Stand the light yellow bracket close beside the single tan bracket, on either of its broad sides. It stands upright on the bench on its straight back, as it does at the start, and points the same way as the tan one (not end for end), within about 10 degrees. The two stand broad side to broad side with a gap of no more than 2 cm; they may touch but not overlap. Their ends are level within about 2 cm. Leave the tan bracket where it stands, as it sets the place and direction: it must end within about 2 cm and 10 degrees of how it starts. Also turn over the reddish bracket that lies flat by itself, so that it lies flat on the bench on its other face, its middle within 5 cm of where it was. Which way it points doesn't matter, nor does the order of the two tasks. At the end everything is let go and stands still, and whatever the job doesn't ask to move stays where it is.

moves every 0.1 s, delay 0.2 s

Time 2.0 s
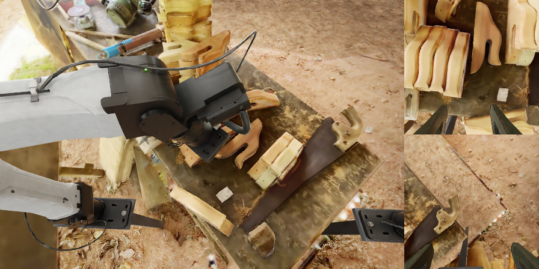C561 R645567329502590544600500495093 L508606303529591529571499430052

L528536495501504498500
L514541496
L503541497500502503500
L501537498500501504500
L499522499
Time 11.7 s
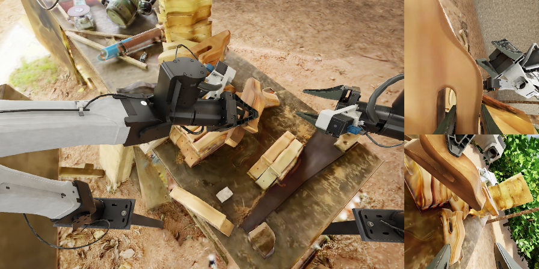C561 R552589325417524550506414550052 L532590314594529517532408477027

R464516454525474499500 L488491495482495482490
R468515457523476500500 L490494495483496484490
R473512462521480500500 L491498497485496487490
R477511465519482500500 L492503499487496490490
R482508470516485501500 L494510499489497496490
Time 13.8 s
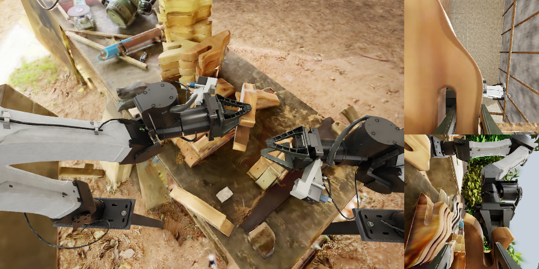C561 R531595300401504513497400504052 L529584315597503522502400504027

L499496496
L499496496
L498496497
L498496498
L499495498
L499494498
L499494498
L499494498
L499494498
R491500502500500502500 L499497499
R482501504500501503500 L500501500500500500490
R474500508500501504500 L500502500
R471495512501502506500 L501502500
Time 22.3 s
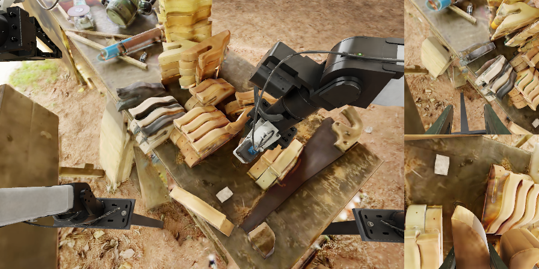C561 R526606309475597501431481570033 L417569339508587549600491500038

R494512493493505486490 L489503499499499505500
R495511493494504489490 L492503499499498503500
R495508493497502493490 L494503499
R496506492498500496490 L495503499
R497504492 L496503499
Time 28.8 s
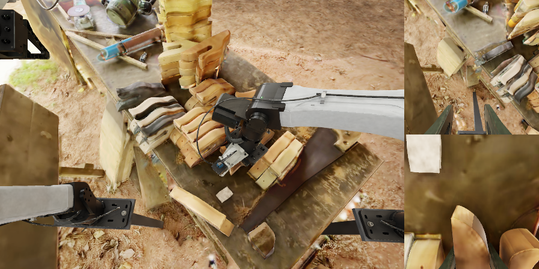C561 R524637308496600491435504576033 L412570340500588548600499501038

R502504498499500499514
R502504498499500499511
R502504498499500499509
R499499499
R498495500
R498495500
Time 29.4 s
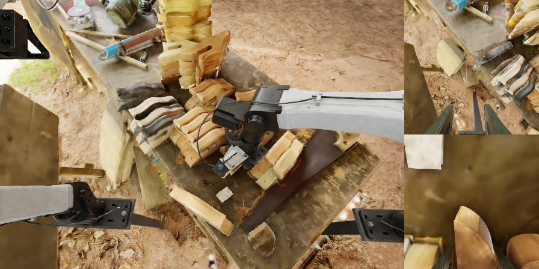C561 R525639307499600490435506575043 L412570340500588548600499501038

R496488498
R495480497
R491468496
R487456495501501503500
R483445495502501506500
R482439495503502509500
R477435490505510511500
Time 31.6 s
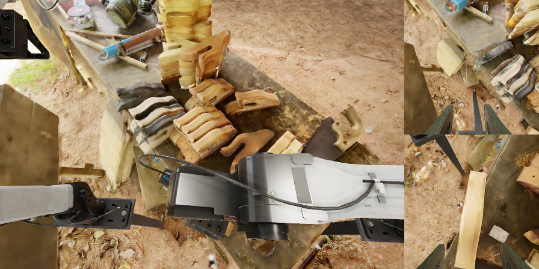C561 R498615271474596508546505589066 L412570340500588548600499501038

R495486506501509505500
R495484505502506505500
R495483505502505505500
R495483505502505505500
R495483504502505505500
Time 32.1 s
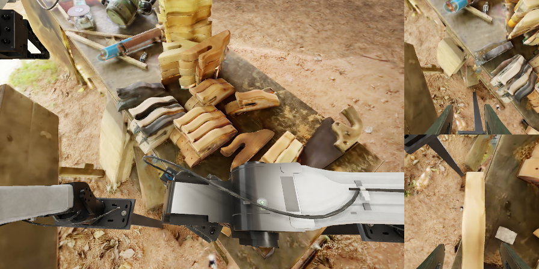C561 R498618271475596509553506585066 L412570340500588548600499501038

R495483504502504505500
R495483504502504505500
R495483504502504505500
R495483504502504505500
R495484504501504505500
R495483504501504505500
R495491503501504503500
R495498503501504501500
R496505503501503500500
R497506502501503499500
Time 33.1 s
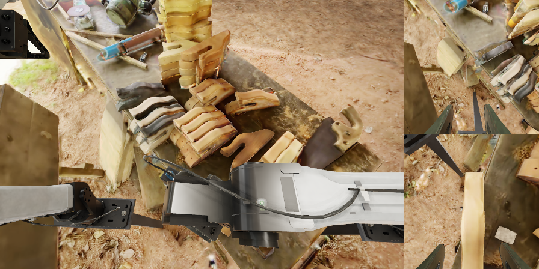C561 R498619271476597509553505584066 L412570340500588548600499501038

R497499502501503500500
R497499502501503500500
R496496502501503501500
R495493502501503502500
R494490502501503503500
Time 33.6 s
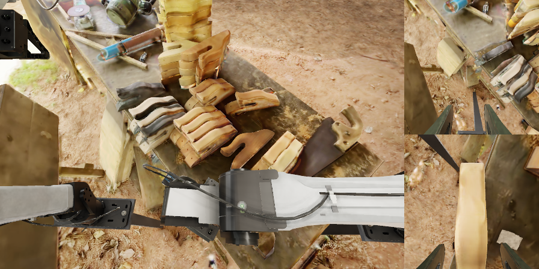C561 R499626271482598509554502584066 L412570340500588548600499501038

R494490502501503503490
R494491502501503503490
R495493501501503502495
R495492501501503502500
R494489501501503503500
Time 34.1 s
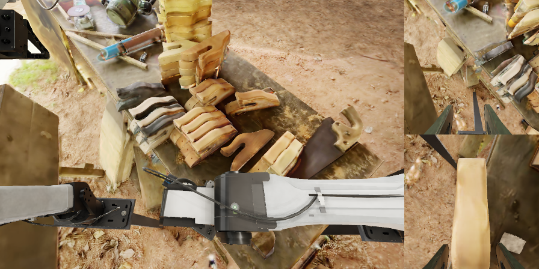C561 R499629271485598509554501584056 L412570340500588548600499501038

R494485502501503504500
R494483502501503505500
R494483502501503505500
R494483502501503504500
R494483502501503504500
R494483502501503505500
R494485502501503505500
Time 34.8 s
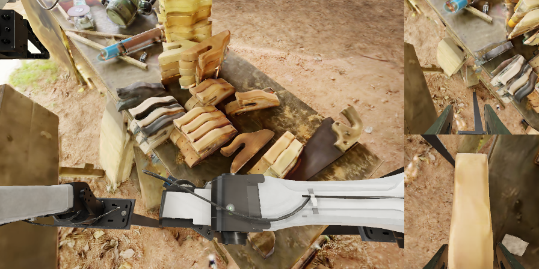C561 R499630271486599509553500585056 L412570340500588548600499501038

R495485502501503504500
R495485502501503504500
R494485502501503504500
R494485502501503505500
R494485502501503505500
R495485502501503504500
R495485502501503504500
R495485502501503504500
R495485502501503504500
R493481503501503504500
R491476503501503504500
R490477503501503505500
R491481503501503506500
R494485503501503505500
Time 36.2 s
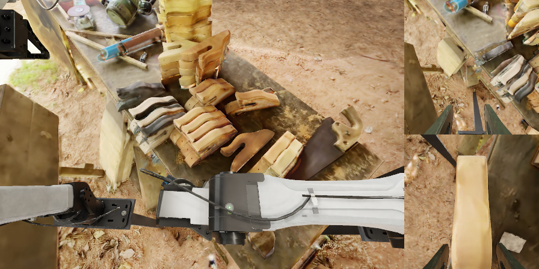C561 R498628271486599509553500585056 L412570340500588548600499501038

R495485503501503504500
R495485503501503504500
R495485503501503504500
R495486503501503504500
R495486503501503504500
R495485503501503504500
R495486503501503504500
R495486503501503504500
R495486503501503504500
R495486503501503504500
R495486503501503504460
R496487503501503504460
R498491503501502503466
R499492502501502502469
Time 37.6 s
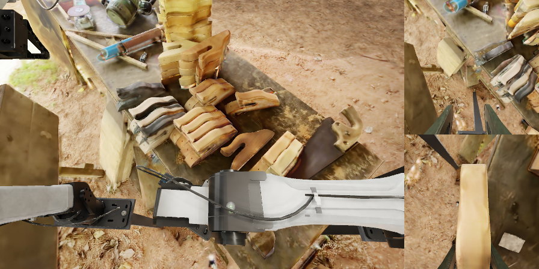C561 R497626271484598509554501584032 L412570340500588548600499501038

R499492502501501502469
R499492503501501502469
R498482503502501505490
R498471503502501509490
R498455503502501514490
R499438502502501518490
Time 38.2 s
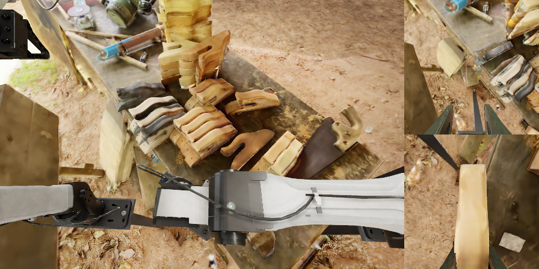C561 R497627271483598509555502584032 L412570340500588548600499501038

R502417506503504523490
R505403511503508528490
R521410528501521527490
R536424545498534523490
R548452559495544516490
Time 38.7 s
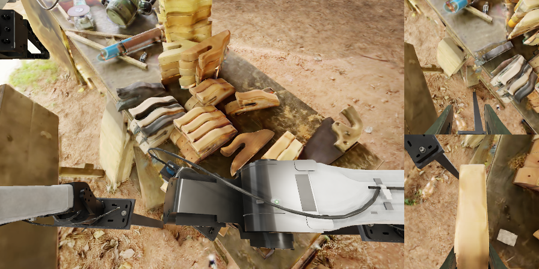C561 R496607272461591512558514581032 L412570340500588548600499501038

R551471571493552512490
R553483573492555510490
R555485569491555510490
R557483567492555510490
R557480566493555511490
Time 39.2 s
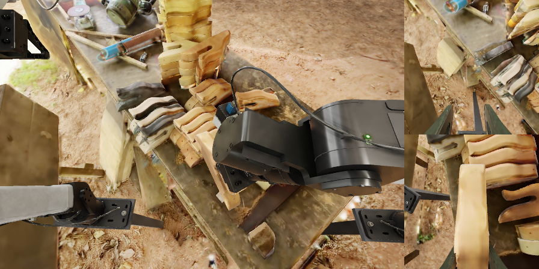C561 R515601294466590527591525533032 L412570340500588548600499501038

R556480565493555512490
R557482564494554511490
R557482563494554511490
R554481563495554511490
R549482564496554511490
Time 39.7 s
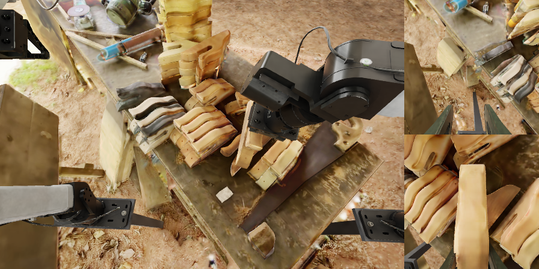C561 R537602318486594532589526463032 L412570340500588548600499501038

R548491563494553509490
R542510554492546504490
R535522545490540502490
R521532527490527499490
R511536515490517497490
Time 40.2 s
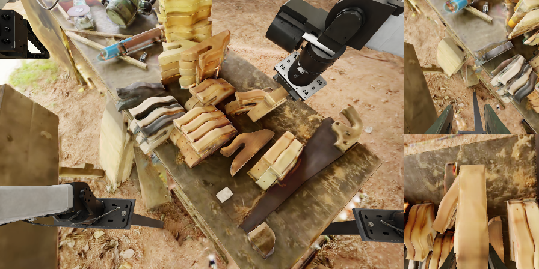C561 R556603342504596526547522414032 L412570340500588548600499501038

R504529506492509497490
R501522503494505497490
R501508502498503499490
R502498503
R503493503502502502490
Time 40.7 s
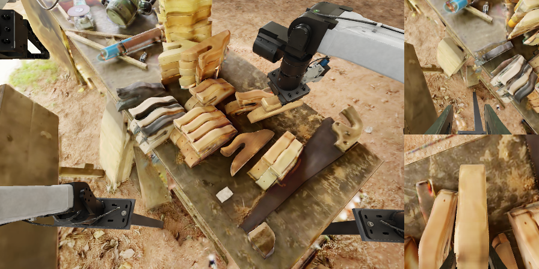C561 R558618345514598512536506407032 L412570340500588548600499501038

R502492503502502502490
R503492503
R503492503
R503492503502502502490
R503492503
R503492503
R503492503
R503492503
R503492503
R503492503
R504499501500501500490
R504505500499501499490
R504511499497501498490
R505516497496501496490
R505519498496501496490
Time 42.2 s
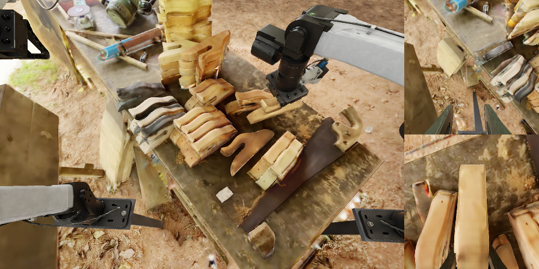C561 R558619345514598512535506407032 L412570340500588548600499501038

R505516500497501497490
R505510500
R505508501
R505508501
R504509502
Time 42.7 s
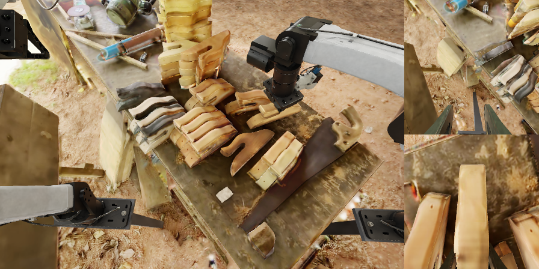C561 R558624344518598508535501406032 L412570340500588548600499501038

R504510502
R504510503
R505509503
R505507502
R505507502
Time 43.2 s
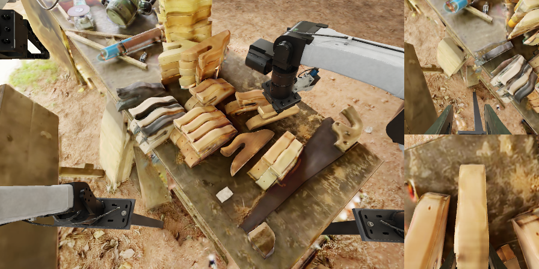C561 R558626344518598508535501406032 L412570340500588548600499501038

R506507502
R506506502
R506506502
R505507502
R505506502
R506507502
R505506502
R506507502
R505506502
R506507502
R506506502
R505506502499500499517
R505506502499500499517
R506506502499501499515
R506506501
R506506501
R506506501
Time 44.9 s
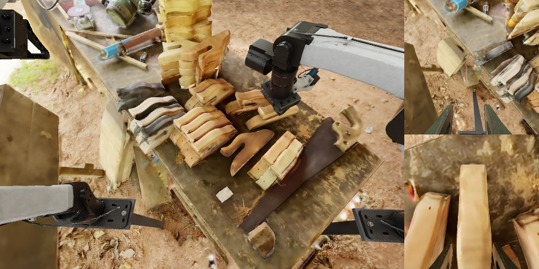C561 R558627345518598508535501406048 L412570340500588548600499501038

R504497501500500500500
R502488501501500501500
R499474500504501503500
R496460500507501506500
R498443496510498509500
R499427491513495511500
R501432491509479509500
R503452493503464504500
R506480496496452497500
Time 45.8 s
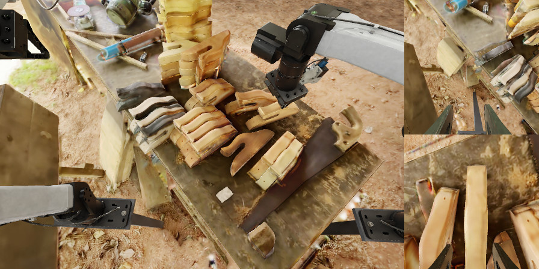C561 R556610344508598518538514409048 L412570340500588548600499501038

R506496497492446493500
R504498499491443494500
R506497501491442494500
R506497503492441495518
R504498504494440496518
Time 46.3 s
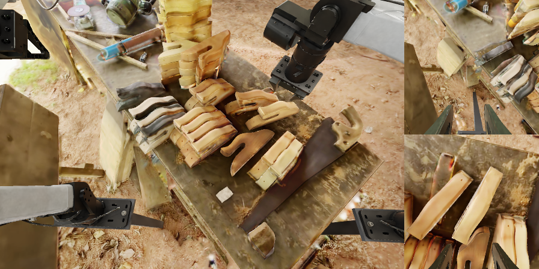C561 R558606343503599513585505447048 L412570340500588548600499501038

R503500504495439497509
R504501503495439497500
R504502503495439498500
R503502503496439499500
R502502503496439500500
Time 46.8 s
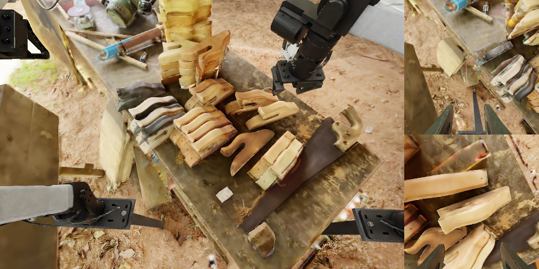C561 R560606345500600506599499516066 L412570340500588548600499501038

R502503504497439500500
R501503504498439501500
R501501504499439502500
R500499504501439504500
R500499505502439505500
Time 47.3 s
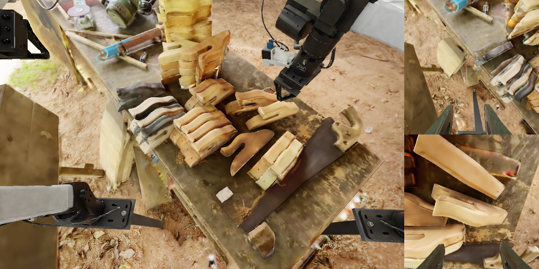C561 R561607348499600501563499578066 L412570340500588548600499501038

R500499504502442505500
R501500503501444505500
R500502503501450505500
R500504503500455505500
R500511501497465503500
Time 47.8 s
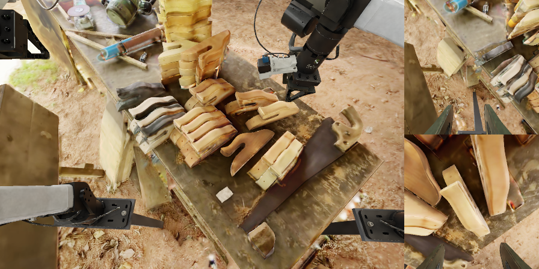C561 R560608351495600500500500600066 L412570340500588548600499501038

R500516501495473502500
R500513500496483501500
R501506500497490502500
R501498500499495503500
R501496500499497504500
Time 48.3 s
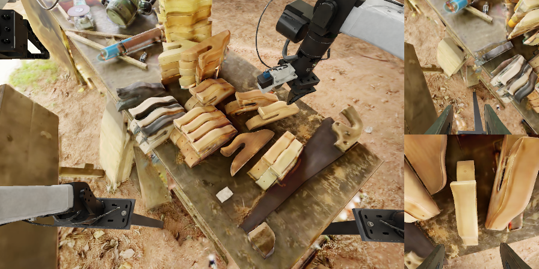C561 R559614351496600495469503595066 L412570340500588548600499501038

R501496500499498504500
R501496500498499503500
R502496499498499503500
R501496501499500503500
R501497501499500503500
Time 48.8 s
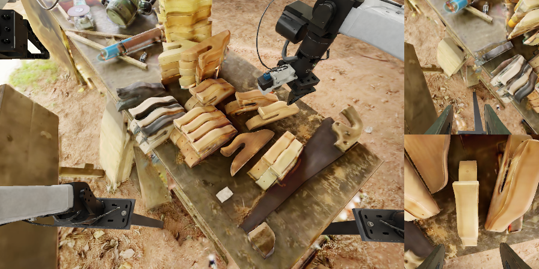C561 R559613351496600495466503594066 L412570340500588548600499501038

R501497501499500503500
R502497501499500503500
R502497500499500503500
R502497500498500503500
R503498499498500503500
R502497500499500503500
R501505498498499503500
R500513496498499503500
R499518495498499502500
R498515493498499503500
R498505494500499503500
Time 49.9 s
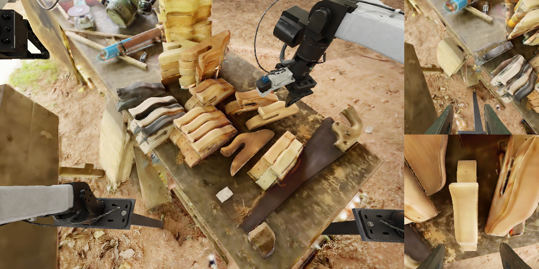C561 R559619351497600494466505594066 L412570340500588548600499501038

R499502494500500503500
R498499494500500504500
R497498494501500504500
R496494494501499504500
R496492494501499504490
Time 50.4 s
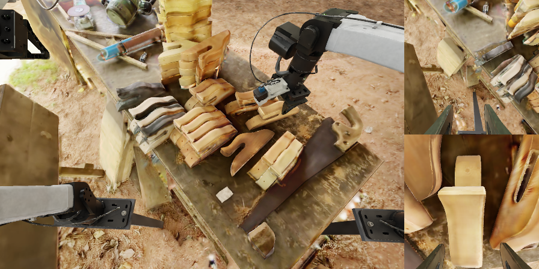C561 R559627351498600492466506594066 L412570340500588548600499501038

R495492494501499505490
R495494494501500505495
R495493494501500505500
R495488494501500505500
R495486494501500505500
